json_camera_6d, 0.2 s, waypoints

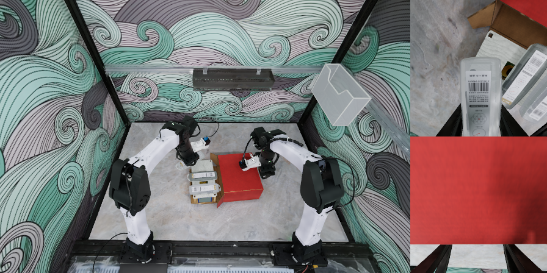R 273 165 892, 5 64 76, -9 -76 65, 69. L -67 109 860, 12 51 85, 55 68 -48, 44. Camera 884, 0 -65 -76
{"right": {"position": [0.273, 0.165, 0.892], "rotation": [-0.995, 0.100, -0.015, -0.087, -0.758, 0.646], "gripper": 0.069}, "left": {"position": [-0.067, 0.109, 0.860], "rotation": [0.824, -0.530, 0.200, 0.553, 0.677, -0.485], "gripper": 0.044}}

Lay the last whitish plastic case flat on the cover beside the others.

{"right": {"position": [0.273, 0.165, 0.892], "rotation": [-0.995, 0.100, -0.015, -0.087, -0.758, 0.646], "gripper": 0.070}, "left": {"position": [-0.027, 0.105, 0.871], "rotation": [0.958, -0.282, -0.056, 0.204, 0.802, -0.561], "gripper": 0.037}}
